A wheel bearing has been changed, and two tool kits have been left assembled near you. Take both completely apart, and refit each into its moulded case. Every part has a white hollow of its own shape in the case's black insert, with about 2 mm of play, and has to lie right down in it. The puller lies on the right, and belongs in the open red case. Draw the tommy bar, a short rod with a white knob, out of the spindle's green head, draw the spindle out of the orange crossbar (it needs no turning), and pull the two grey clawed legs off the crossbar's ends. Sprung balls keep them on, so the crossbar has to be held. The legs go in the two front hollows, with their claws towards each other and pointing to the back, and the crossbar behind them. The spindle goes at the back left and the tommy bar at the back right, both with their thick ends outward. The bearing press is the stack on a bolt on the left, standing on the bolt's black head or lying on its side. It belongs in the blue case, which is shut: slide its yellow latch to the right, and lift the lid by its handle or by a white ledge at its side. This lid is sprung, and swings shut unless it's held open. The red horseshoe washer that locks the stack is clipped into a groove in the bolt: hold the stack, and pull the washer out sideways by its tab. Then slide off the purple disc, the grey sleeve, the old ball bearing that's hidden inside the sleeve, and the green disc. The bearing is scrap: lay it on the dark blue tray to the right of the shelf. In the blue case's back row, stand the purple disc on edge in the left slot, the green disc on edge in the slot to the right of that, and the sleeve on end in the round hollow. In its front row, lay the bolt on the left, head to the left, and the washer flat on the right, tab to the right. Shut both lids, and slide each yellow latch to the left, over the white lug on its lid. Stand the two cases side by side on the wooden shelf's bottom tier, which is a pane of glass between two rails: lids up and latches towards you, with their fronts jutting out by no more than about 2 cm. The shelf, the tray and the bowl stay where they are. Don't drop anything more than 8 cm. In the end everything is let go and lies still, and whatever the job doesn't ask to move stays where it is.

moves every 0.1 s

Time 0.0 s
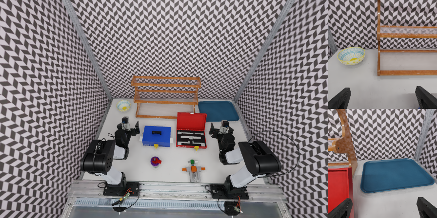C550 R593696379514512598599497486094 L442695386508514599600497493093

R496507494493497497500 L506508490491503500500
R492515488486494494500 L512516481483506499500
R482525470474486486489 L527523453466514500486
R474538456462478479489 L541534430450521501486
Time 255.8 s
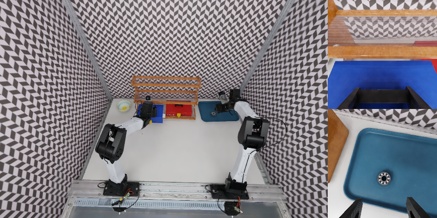C550 R604701418486583554597500524064 L474693414503553585600501497064

L498501529
L498506521
L498510513
L499512505
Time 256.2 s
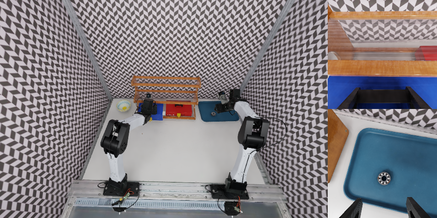C550 R604701418486583554597500524064 L473696421502554584600501497064

L500513502
L500511502
L500510502504500499490
L499510501504500498490
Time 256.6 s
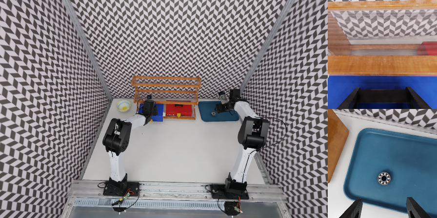C550 R604701418486583554597500524064 L474700422502555584600501496064

L498512499503500499490
L497511497
L497510496
L497509495
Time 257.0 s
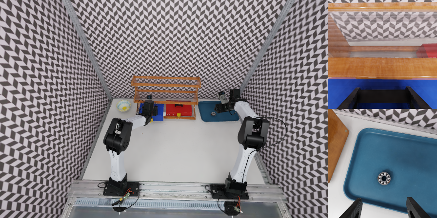C550 R604701418486583554597500524064 L474701423503553585600501496064

L497509494
L497509494
L496509494
L497509494
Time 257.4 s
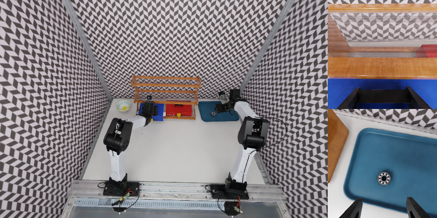C550 R604701418486583554597500524064 L474701423503551586600500496064

L497509494
L497509494
L497509494497500500490
L497509495496500500490
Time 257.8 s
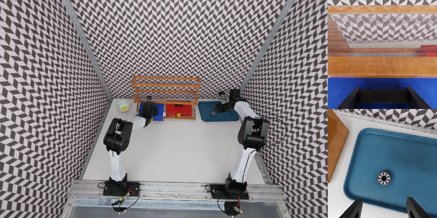C550 R604701418486583554597500524064 L474701423503550587600500496064

L497509495496500500490
L497509495496500500490
L497508495496500501490
L498506497496500501490
L499504499497500500490
L500502500
L500500501498500500490
L500500501498500500521
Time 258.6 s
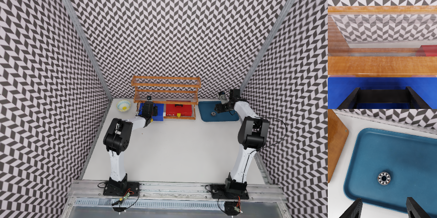C550 R604701418486583554597500524064 L474700423504549587600500496066

L500500501498500500521
L500502500498500501515
L503519496493501502500
L504525495492501502500
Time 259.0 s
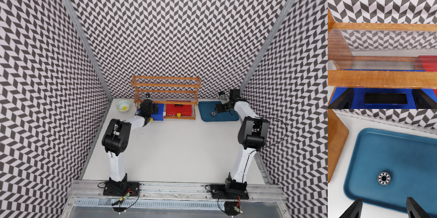C550 R604701418486583554597500524064 L473694424504544590600498497083

L503524495492501502500
L503524495492501502500
L501523495492500502500
L500522485493500502500
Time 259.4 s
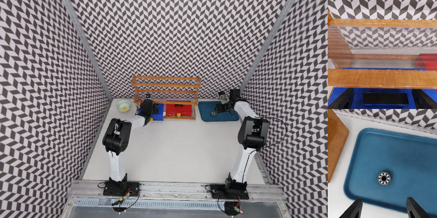C550 R604701418486583554597500524064 L473697424503547588600499497083

L500516476495500502500
L500510458
L500501444500500501500
L501488445517500497500
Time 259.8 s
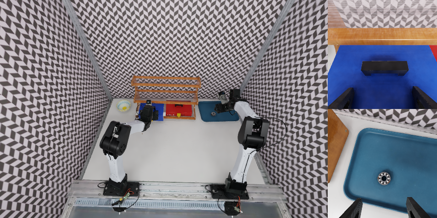C550 R604701418486583554597500524064 L473703411503551586600501496083

L501489451530499495500
L499503466534499495500
L499507480535498496500
L498510496524498499500
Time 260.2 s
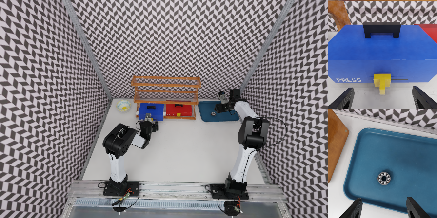C550 R604701418486583554597500524064 L473714399505534594600499495083

L497513501513499501500
L497496503509499501500
L498490502507499501500
L498490501505500501500
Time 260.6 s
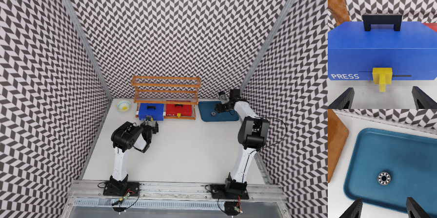C550 R604701418486583554597500524064 L473716399504527596600499496083

L498493500504500501500
L497496499
L499497498
L498499498
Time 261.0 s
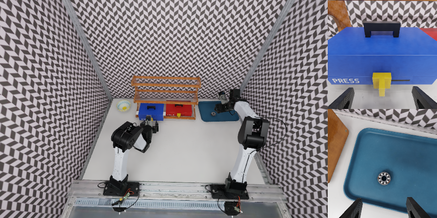C550 R604701418486583554597500524064 L473715400505524597600499496083

L498501497
L498503497
L498504496
L499504497
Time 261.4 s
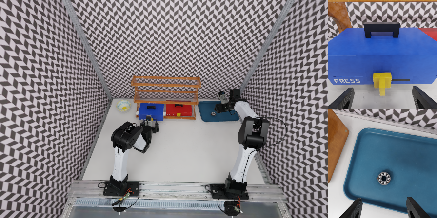C550 R604701418486583554597500524064 L473714400505524597600500495083

L499503498
hold
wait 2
L500503507
L500506515
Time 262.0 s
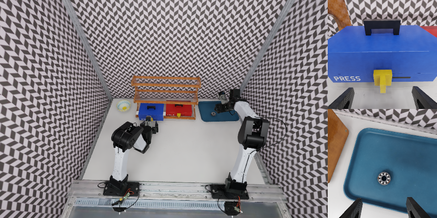C550 R604701418486583554597500524064 L473716399504525597600501495083

L500505524
L501500531
L502497532
L504498530
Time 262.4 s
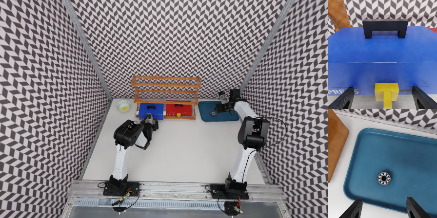C550 R604701418486583554597500524064 L473717406503523597600500497083

L503499531
L503499533
L502498534
L502498534
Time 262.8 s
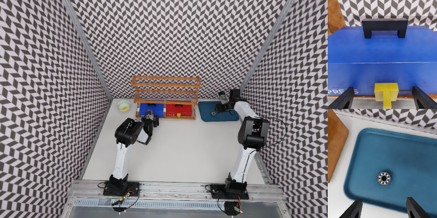C550 R604701418486583554597500524064 L473717416502524597600500498083

L502498530
L502497527
L502497519
L502496513
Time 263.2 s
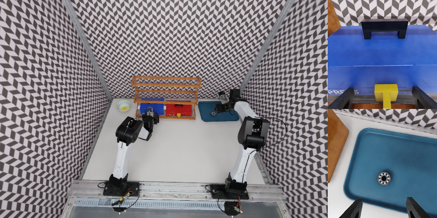C550 R604701418486583554597500524064 L474718421502524597600501497083

L502494501
L501491493
L501485478
L501477466
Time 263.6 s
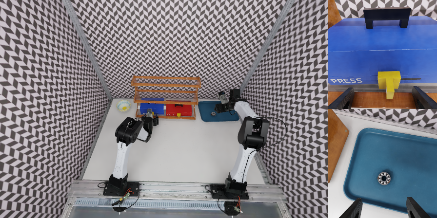C550 R604701418486583554597500524064 L472720417502528596600502497083

L502464462504501499500
L506459463506501498500
L505464471506500497500
L503471479505500497500
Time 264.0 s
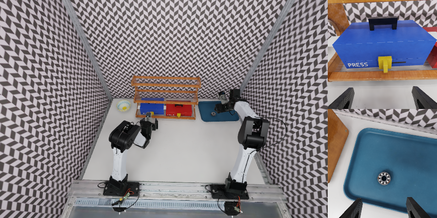C550 R604701418486583554597500524064 L472713404504528596600503495083

L501479491504499498500
L501484497503499498500
L502486501503499498500
L503486501503500498500
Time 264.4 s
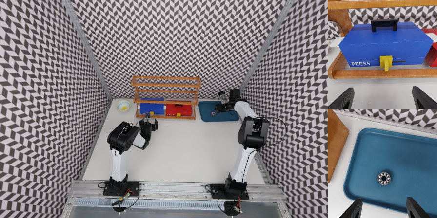C550 R604701418486583554597500524064 L472712402503527596600503496083

L503486501503500497500
L503486501503500497500
L503488501503500498500
L502493500
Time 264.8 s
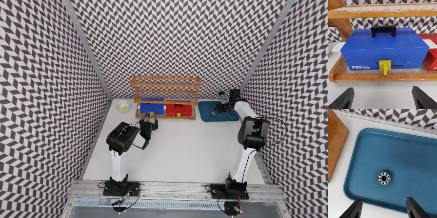C550 R604701418486583554597500524064 L472709403504525597600502496083

L501498500
hold
hold
hold
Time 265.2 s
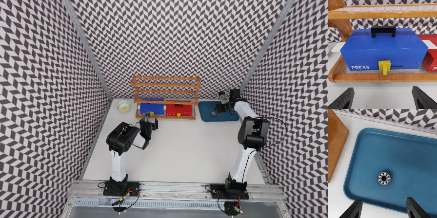C550 R604701418486583554597500524064 L473709403504525597600501496083

hold
hold
hold
hold
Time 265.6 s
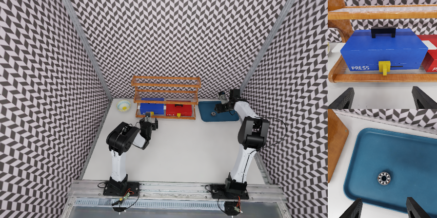C550 R604701418486583554597500524064 L473708403504524597600501496083

hold
hold
hold
hold
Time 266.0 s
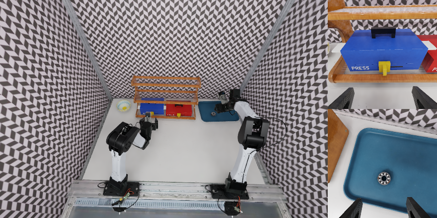C550 R604701418486583554597500524064 L473708403504524597600501496083

hold
hold
hold
hold
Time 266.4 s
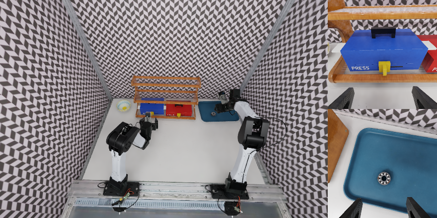C550 R604701418486583554597500524064 L473708403504524597600501496083

done
